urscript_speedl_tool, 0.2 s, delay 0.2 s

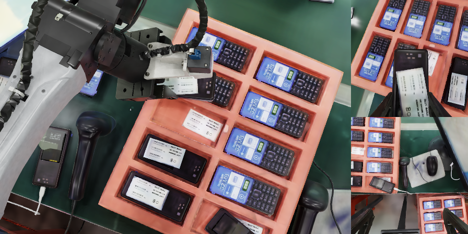R 209 493 -81, 18 88 44, 93 -1 -36, 93. L -6 650 222, 56 83 0, -10 6 -99, 46. Camera 815, 0 97 24, 100 0 0

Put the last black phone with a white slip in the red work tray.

speedl(in_tool([0.000, 0.000, 0.000, 0.00, 0.00, 0.00]), a=5) # right
rq_move(0) # right
speedl(in_tool([0.001, 0.015, 0.021, -0.11, 0.00, 0.17]), a=5) # left
rq_move(158) # left
